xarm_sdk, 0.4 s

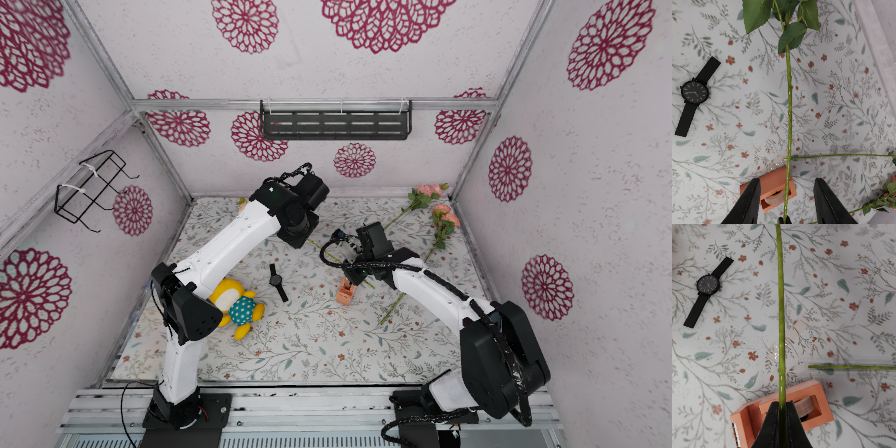R 336 -92 129, 42 47 -77, 74 -67 0, 4. L 393 33 215, 43 1 -90, 75 -56 35, 38. Camera -61 -60 797, 64 -1 -77, -1 -100 0
right.set_servo_cartesian([336.3, -92.0, 128.9, -179.7, -39.3, 47.8])
right.set_gripper_position(34)
left.set_servo_cartesian([393.3, 32.8, 215.2, 158.7, -14.4, 58.4])
left.set_gripper_position(363)

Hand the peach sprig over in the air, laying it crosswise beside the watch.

right.set_servo_cartesian([341.8, -81.2, 139.2, -180.0, -41.4, 50.0])
right.set_gripper_position(0)
left.set_servo_cartesian([394.2, 33.3, 212.4, 159.1, -14.2, 58.5])
left.set_gripper_position(367)
